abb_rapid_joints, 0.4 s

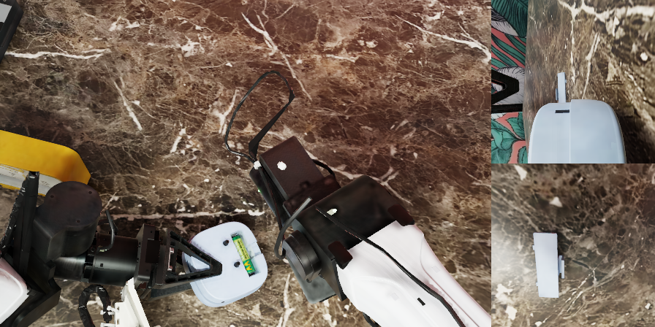R joints 45 105 76 -64 14 6, 251 -100 72, 14 -19 -97, 63 -74 23, 12. L joints -28 102 11 60 48 104, 198 56 44, 16 -93 -33, -22 29 -93, 38. Camera 124 -13 754, 30 8 -95, 25 -97 0
T_ROB_R: MoveAbsJ [45.1,105.1,76.0,-63.6,13.6,6.1], vmax, fine, tool0;
T_ROB_R: g_MoveTo 12.4;
T_ROB_L: MoveAbsJ [-27.8,101.7,11.3,60.5,48.0,104.1], vmax, fine, tool0;
T_ROB_L: g_MoveTo 38.3;

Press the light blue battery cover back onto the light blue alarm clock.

T_ROB_R: MoveAbsJ [44.0,107.3,76.2,-61.0,13.7,4.9], vmax, fine, tool0;
T_ROB_R: g_MoveTo 12.0;
T_ROB_L: MoveAbsJ [-27.8,102.1,11.4,58.9,47.4,104.1], vmax, fine, tool0;
T_ROB_L: g_MoveTo 21.9;
